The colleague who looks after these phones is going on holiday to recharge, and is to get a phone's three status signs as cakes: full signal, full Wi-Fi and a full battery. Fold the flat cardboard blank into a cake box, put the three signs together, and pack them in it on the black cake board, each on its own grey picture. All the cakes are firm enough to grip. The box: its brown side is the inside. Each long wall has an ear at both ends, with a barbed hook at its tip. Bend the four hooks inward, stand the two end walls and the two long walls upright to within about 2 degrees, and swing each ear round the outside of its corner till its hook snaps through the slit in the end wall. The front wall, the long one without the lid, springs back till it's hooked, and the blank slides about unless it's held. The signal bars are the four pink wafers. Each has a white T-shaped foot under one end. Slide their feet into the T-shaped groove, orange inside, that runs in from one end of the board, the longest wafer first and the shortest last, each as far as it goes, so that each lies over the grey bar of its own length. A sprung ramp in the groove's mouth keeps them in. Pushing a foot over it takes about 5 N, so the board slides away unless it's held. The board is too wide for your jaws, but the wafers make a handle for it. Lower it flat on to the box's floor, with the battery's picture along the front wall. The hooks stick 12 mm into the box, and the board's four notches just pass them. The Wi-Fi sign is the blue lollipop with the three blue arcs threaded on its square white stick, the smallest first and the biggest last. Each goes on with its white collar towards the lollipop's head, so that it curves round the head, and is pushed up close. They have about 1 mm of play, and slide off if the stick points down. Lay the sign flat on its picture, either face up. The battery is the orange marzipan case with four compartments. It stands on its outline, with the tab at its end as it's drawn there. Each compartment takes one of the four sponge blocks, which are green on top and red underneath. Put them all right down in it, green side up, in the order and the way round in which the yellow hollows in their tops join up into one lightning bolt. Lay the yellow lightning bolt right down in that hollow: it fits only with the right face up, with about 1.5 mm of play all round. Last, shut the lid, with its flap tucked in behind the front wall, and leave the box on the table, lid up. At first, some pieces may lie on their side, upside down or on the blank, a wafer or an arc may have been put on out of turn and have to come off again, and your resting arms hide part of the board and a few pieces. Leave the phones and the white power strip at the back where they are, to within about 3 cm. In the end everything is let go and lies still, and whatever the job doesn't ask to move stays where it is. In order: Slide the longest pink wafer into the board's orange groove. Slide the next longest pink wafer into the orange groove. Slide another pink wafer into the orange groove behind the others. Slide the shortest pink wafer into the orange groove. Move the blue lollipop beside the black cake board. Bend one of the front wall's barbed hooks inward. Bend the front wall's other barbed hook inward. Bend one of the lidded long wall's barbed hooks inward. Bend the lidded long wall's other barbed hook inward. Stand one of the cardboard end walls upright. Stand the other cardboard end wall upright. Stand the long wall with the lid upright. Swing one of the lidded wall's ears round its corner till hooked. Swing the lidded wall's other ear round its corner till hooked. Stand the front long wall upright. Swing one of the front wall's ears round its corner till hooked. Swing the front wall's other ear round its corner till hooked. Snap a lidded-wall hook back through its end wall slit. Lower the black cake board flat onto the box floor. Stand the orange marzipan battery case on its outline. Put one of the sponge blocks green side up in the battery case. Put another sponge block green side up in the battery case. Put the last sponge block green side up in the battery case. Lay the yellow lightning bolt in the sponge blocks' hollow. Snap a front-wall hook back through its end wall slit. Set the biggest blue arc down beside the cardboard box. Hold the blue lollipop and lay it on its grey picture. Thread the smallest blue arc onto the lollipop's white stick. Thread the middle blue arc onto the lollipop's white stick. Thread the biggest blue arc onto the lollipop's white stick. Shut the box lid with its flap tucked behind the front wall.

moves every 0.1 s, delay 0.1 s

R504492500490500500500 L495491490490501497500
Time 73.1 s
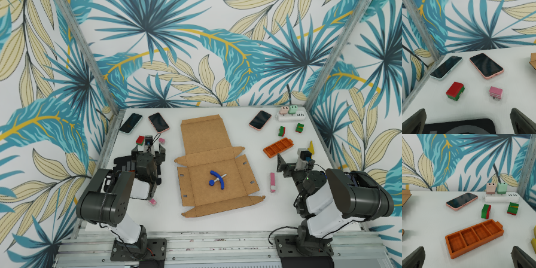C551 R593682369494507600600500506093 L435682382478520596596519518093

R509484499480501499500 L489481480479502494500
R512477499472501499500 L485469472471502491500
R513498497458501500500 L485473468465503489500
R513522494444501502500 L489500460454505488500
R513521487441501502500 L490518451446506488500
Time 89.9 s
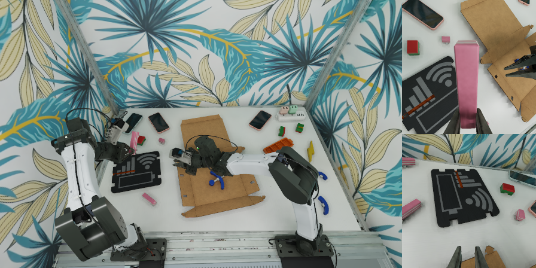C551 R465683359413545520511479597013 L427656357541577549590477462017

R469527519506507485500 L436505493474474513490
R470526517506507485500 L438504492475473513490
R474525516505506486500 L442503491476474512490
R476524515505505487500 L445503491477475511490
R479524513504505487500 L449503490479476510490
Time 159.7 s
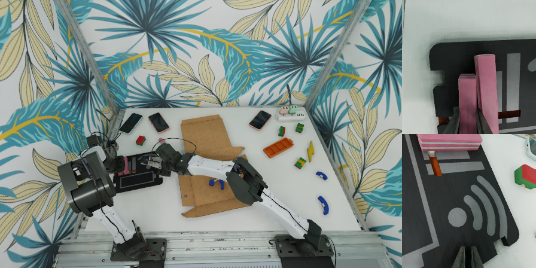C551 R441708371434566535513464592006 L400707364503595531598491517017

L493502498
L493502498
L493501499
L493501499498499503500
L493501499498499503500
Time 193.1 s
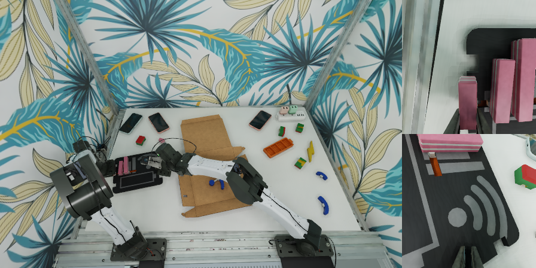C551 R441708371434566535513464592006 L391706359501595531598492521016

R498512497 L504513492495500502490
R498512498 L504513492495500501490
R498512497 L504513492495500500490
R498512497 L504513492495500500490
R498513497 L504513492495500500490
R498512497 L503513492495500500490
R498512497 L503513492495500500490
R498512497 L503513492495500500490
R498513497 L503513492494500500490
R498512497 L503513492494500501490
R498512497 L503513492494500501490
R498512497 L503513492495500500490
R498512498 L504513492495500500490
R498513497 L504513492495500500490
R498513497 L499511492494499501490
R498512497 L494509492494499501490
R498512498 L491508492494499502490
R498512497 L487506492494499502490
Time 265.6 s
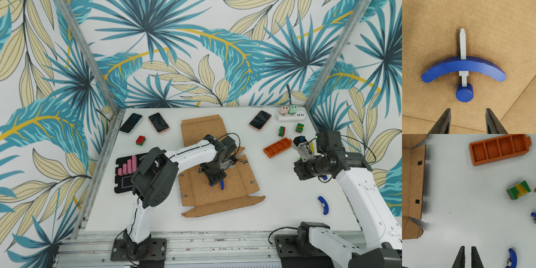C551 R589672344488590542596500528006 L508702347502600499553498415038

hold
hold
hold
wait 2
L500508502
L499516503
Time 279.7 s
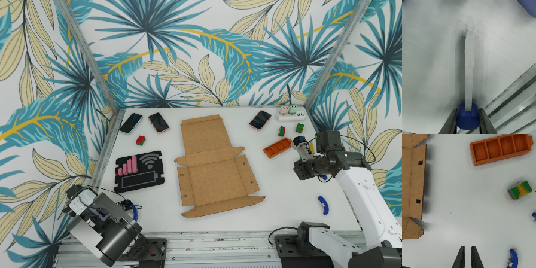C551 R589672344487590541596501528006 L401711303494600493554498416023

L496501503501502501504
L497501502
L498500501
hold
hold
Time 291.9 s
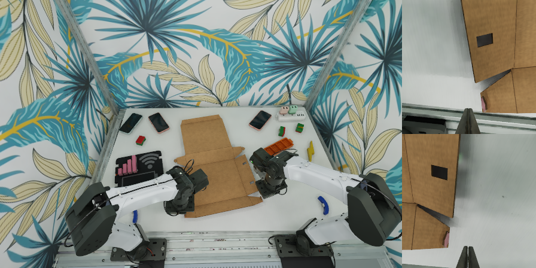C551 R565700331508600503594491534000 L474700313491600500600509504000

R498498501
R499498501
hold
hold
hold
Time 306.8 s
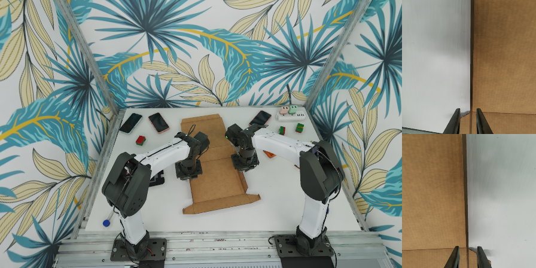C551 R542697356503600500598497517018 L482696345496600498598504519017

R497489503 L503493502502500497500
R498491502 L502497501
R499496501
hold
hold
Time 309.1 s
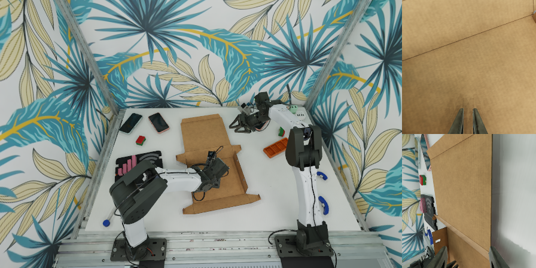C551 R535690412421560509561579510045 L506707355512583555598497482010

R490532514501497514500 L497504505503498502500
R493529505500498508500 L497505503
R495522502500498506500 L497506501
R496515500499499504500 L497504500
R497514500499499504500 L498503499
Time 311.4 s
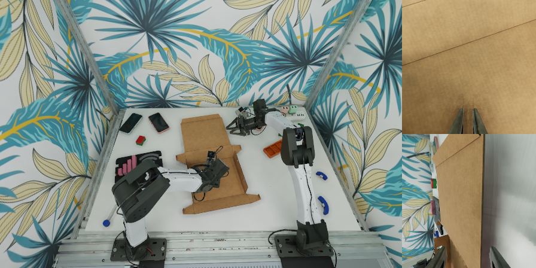C551 R532699417412547508548587511046 L505709357510581558599500484010

R500500502 L501511502
R499502502 L501509500499500499500
R498506501497499500500 L500508498498501500500
R491510502 L498510496497501501500
R485513502 L496512494496501502500
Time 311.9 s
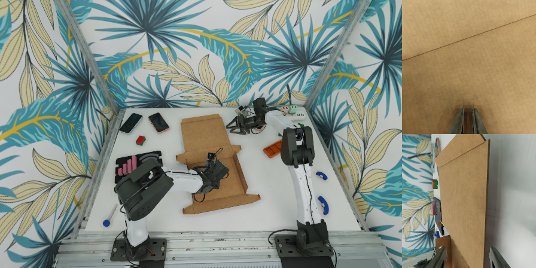C551 R532697418412547508548587512046 L505711357509581558599500484010

R480518500 L495515492495501503500
R473519500 L493517490494502504500
R476507498504500500500 L492520488492502504500
R483494496509501500500 L490522487491502505500
R494480492514501501500 L491522486492502505500
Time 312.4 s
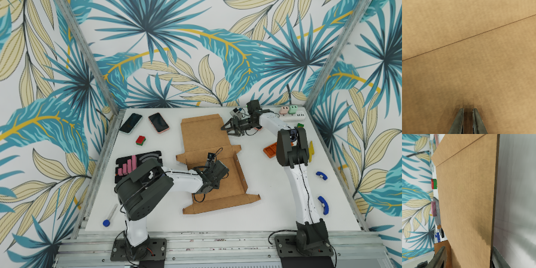C551 R525703417412547505547588510046 L505711357509581558599500484010

R500456496521502502500 L491522486492502505500
R502439497528502503500 L491521487492502505500
R501437495531501504500 L490522487492502505500
R501443491531501504500 L490521487492502505500
R500443487531500506500 L490521487492502505500
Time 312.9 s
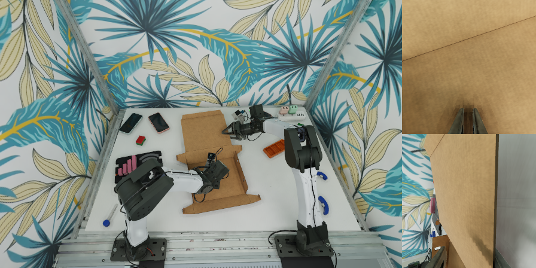C551 R526697409412545514547585522046 L505711357510581558599500484010

R499443481531499506500 L490521487492502505500
R499443477531498507500 L489521487492501506500
R498446474532497507500 L489521487492501506500
R498450472532496507500 L489521487492501506500
R497455473530496507500 L489521487492501506500
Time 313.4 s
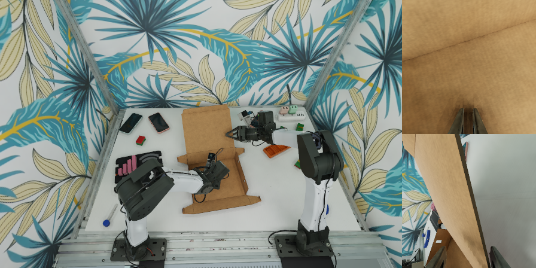C551 R530687398411537527545578543046 L506711357511581558599499483010

R496458474528496507500 L488521488492501506500
R495461475527496506500 L488521488492501506500
R495462474526495506500 L488521488492501506500
R493465481521495505500 L487521488492501506500
R491467489517495505500 L487521488492501506500
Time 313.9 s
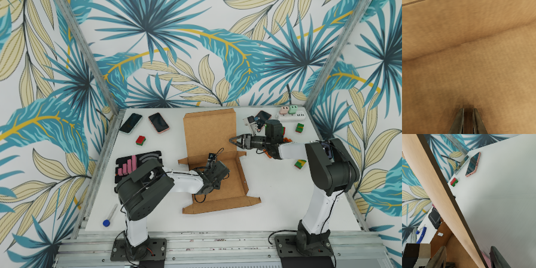C551 R532682389410528535544569558046 L506711356511581558599499483010

R490468494514494504500 L487521488492501506500
R489468495513494504500 L487521488492501506500
R500467491513494504500 L487521488492501506500
R511465487512494504500 L487521488492501506500
R521465484512494504500 L490517492494500504500
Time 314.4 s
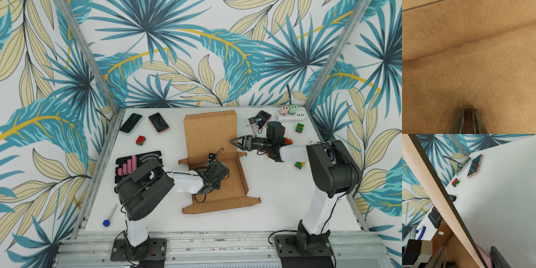C551 R533681387410526536543567560046 L506711357511580558599499483010

R526468484510494503500 L493513496496500503500
R517481487506495502500 L495510500498499501500
R508495490502497500500 L498506504500499500500
R504508494 L498507502
R503512497496501499500 L497508501
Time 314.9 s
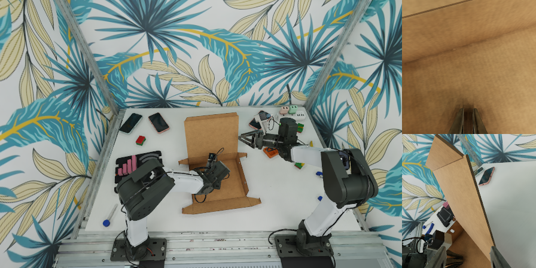C551 R539669383407517533536561571047 L507711357511580559599499483010

R504510500497502499500 L496508500
R504508501498502499500 L496508499
R503507501498502499500 L496508499
R502506502 L496508499
R502505502 L496508499
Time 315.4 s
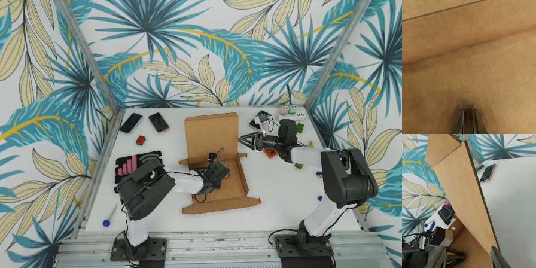C551 R539670382407518532536562570047 L507711357511579560599498483010

R502504502 L496508498
R502504502 L496508498
R501503502 L496508498
R501502502 L496508498
R501502501 L496508498
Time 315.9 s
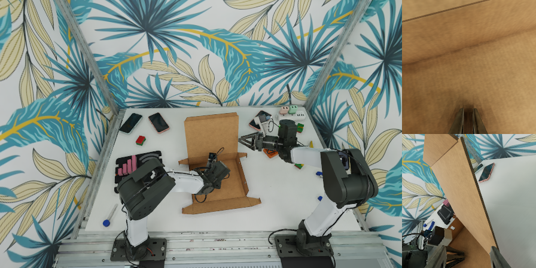C551 R539671382407518532537562569047 L507711357512579560599498483010

R501502501 L496508498
L496508498
L496508498
L496508498
L496508498
L496508498
L496508498
L496508498
R499478500 L496508498
R499456500 L496508498
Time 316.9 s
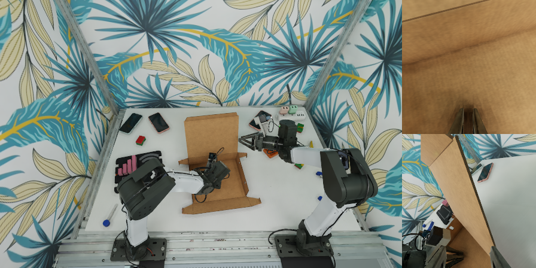C551 R540672382407519533537563568047 L507711357512579560599498483010

R501452502493503495493 L496508498
R503452504488506491493 L496508498
R506474503477510486488 L496508498
R510500500467513483491 L496508498
R510516496462513482488 L496508498
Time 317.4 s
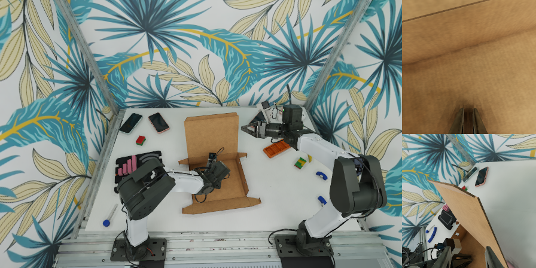C551 R541657387412530537547566558034 L507711357512579560599498483010

R509520494461513482492 L496508498
R509522493462513482490 L496508498
R509520492463513483493 L496508498
R509515491466512484490 L496508498
R509512491468512485494 L496508498
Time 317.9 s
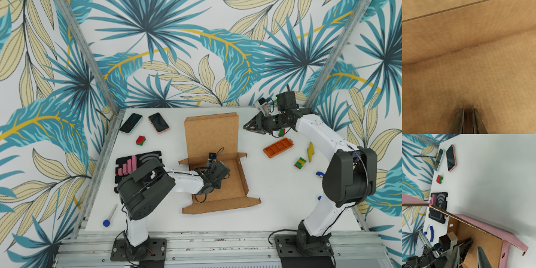C551 R545661389427561531568570521016 L507711357512579560599498483010

R509510490470511486494 L496508498
R508509488471511487500 L496508498
R507508488473510488500 L496508498
R507506487474510488500 L496508498
R505514488479508491493 L496508498
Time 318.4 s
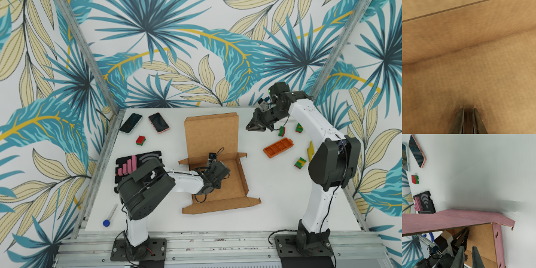C551 R548665391442580517580560492007 L507711357512579560599498483010

R504522487483507493493 L496508498
R502533487488504495500 L496508498
R500541491492503497500 L496508498
R498547495496502498500 L496508498
R496545501 L496508498
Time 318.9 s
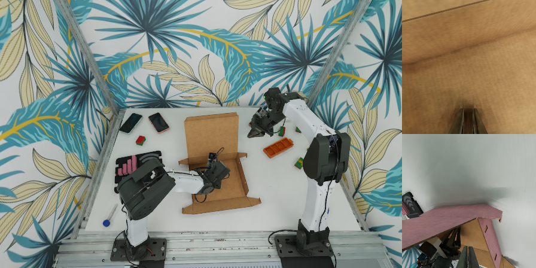C551 R550677387449586505583551477000 L507711357512579560599498483010

R495540505 L496508498
R494537508504501501500 L496508498
R494536508504500501500 L496508498
R494536508 L496508498
R495523506 L496508498
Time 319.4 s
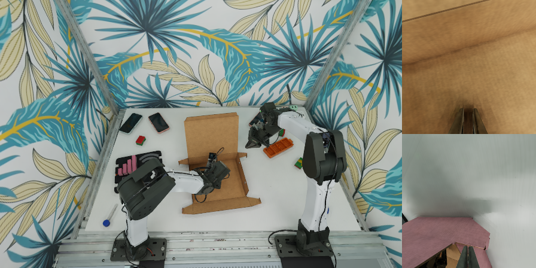C551 R550695386450586504583550476000 L507711357512579560599498483010

R495510505 L496508498
R495500504 L496508498
R496498502 L496508498
R496498500 L496508498
R496499498 L496508498
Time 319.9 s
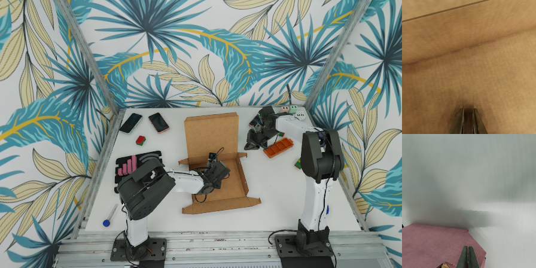C551 R550700388449586506583551477000 L507711357512579560599498483010

R497499498 L496508498
R498499499 L496508498
L496508498
L496508498
L496508498
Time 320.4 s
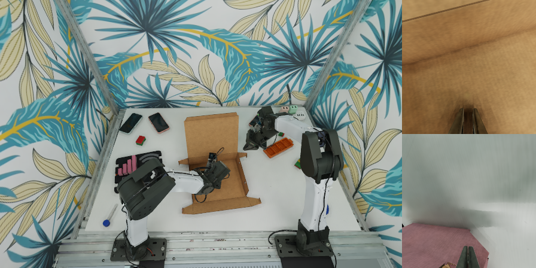C551 R549700388449586506583551478000 L507711357512579560599498483010

L496508498
L496508498
R501504496 L496508498
R501510493501500500500 L496508498
R502510487502499500500 L496508498
R501504484504498500500 L496508498
R499494486508498500500 L496508498
R498488487511497500500 L496508498
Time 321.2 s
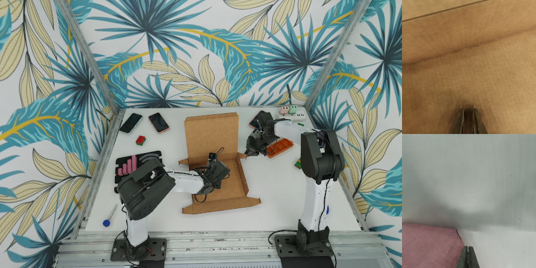C551 R550706382450587503584549476000 L507711357512579560599498483010

R495488487512496500500 L496508498
R493491487511495500500 L496508498
R489493488511495501500 L496508498
R487494490511495501500 L496508498
R486493493511496501500 L496508498
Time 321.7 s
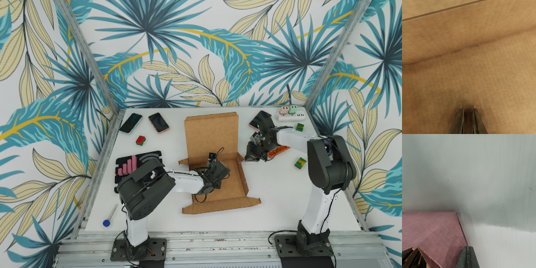C551 R548705375450586509585551483000 L507711357512579560599498483010

R485492496510496501500 L496508498
R489492500508498501500 L496508498
R493491503507499501500 L496508498
R505488506506500502500 L496508498
R513484507505500502500 L496508498
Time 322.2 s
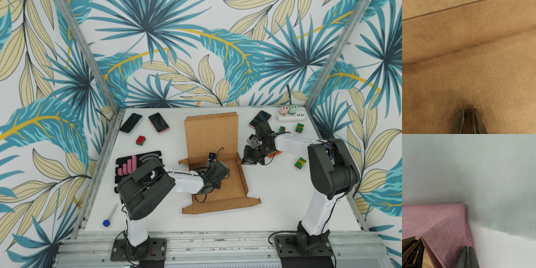C551 R545705372450586512585551490000 L507711357512579560599498483010

R511477507506499501514 L496508498
R507470506508497500506 L496508498
R497469507518491494511 L496508498
R492470512528487489506 L496508498
R489476514535483485518 L496508498
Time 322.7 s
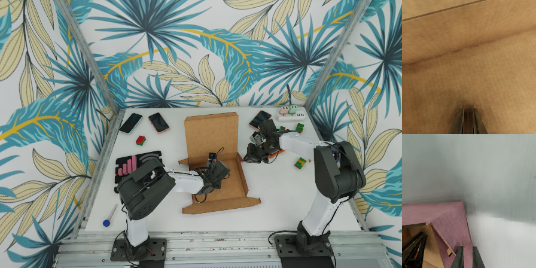C551 R547700373452586517587549495011 L507711358512579560599498483010

R490482516538482483512 L496508498497500501500
R494486520539484482518 L495508498497500501500
R494484524541484482513 L495508498497500501500
R492482526542484481519 L495508498497500501500
R492481526543484481512 L496507497497500502500
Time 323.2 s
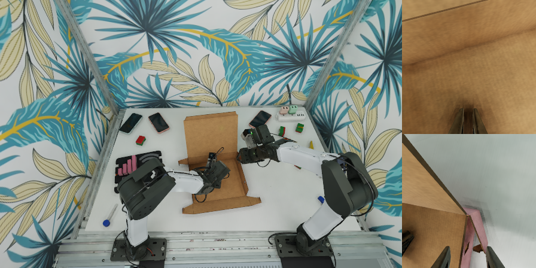C551 R542696373462583540591527531041 L507711358512579560599498484010

R495479524533489487506 L496507497
R499477522524494493500 L496507497498500502500
R500476521517498498500 L496507497498500502500
R501480515512500499500 L496507497497500502500
R501483511509500500500 L496507497497500502500
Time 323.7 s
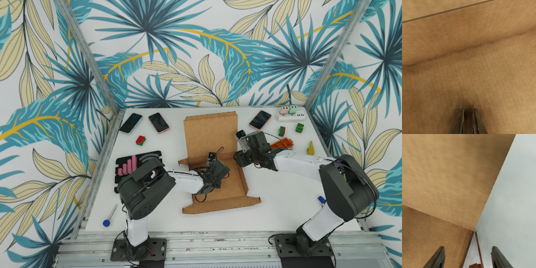C551 R540695377466576556588505547049 L507711358512579561599497484010

R501485509508500500500 L496507497498500502500
R500487507507500501500 L496507497498500502500
R500492504504500501500 L496507497497500502500
R501498501 L496507497497500502500
R501502500 L496507497498500502500
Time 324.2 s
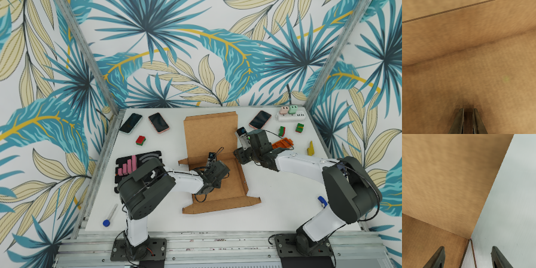C551 R540691380466571562588501548049 L507711358512579561599497484010

R501502499 L496507497498500502500
R500502499 L496507497497500502500
R500502499 L496507497497500502500
R500502499 L496507497497500502500
R500502499 L496507497497500502500
R500502499 L496506497498500502500
R500502499 L496507497497500502500
R500502499 L496507497497500502500
R500510499499502500500 L496507497497500502500
R500517499499505500500 L496507497497500502500
R500523501499507500493 L496507497497500502500
R500526503500509500493 L496507497498500502500
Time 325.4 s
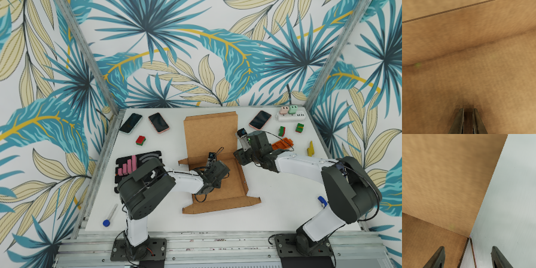C551 R540692379466571562588501547049 L507711358512579561599497484010

R498518504501507501500 L496507497497500502500
R499508504501505501500 L496507497497500502500
R498500506502503502500 L496507497497500502500
R498499506502503501500 L496507497497500502500
R498499503501508501479 L496506497498500502500
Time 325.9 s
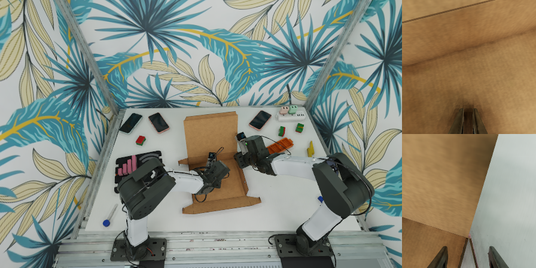C551 R541699379470572563591501542043 L507711358512579561599497484010

R499499501501513501479 L496507497497500502500
R499499500500516501482 L496507497497500502500
R500499500500518501492 L496507497497500502500
R500500500499519501489 L496507497497500502500
R501500500499520500493 L496507496497500502500
